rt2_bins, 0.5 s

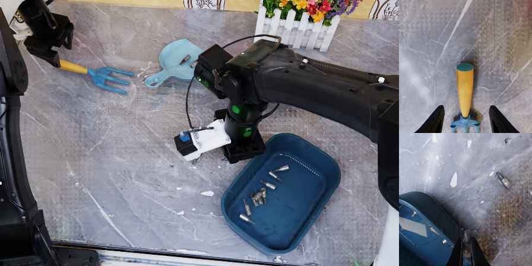R 225 -34 93, -7 6 -100, 94 35 -5, 9. L 492 403 59, 11 -3 -99, 97 -23 11, 55. Camera -118 -4 726, 52 5 -85, 9 -100 -1

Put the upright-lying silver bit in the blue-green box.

0 111 78 118 143 130 129 255 128 128 128 128 128 128 100
